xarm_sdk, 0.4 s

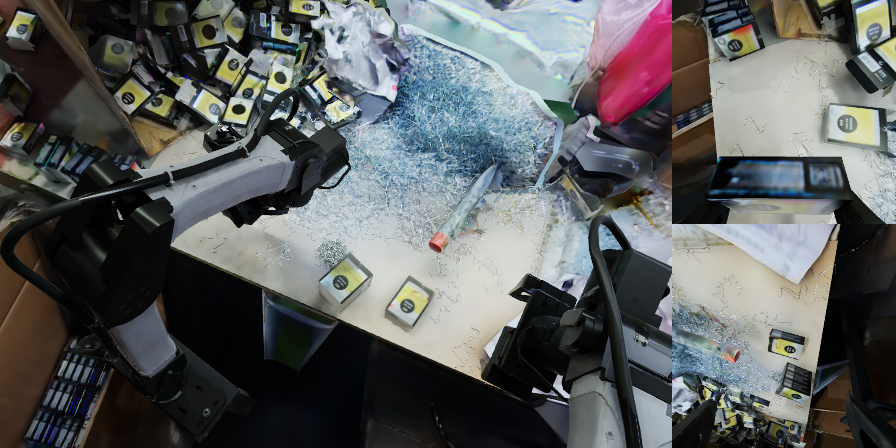R 321 -145 184, 17 31 -94, -96 -14 -22, 91. L 296 312 110, -5 69 -72, 99 -4 -11, 67. Camera 89 -42 800, 34 24 -91, 58 -81 0
right.set_servo_cartesian([320.6, -145.0, 184.5, -166.7, 15.9, -77.9])
right.set_gripper_position(844)
left.set_servo_cartesian([296.1, 312.2, 109.7, -171.2, -43.2, 81.6])
left.set_gripper_position(624)

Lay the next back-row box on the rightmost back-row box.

right.set_servo_cartesian([319.5, -162.9, 201.4, -163.5, 14.0, -73.6])
right.set_gripper_position(850)
left.set_servo_cartesian([305.1, 237.3, 119.6, -175.4, -26.6, 83.4])
left.set_gripper_position(588)
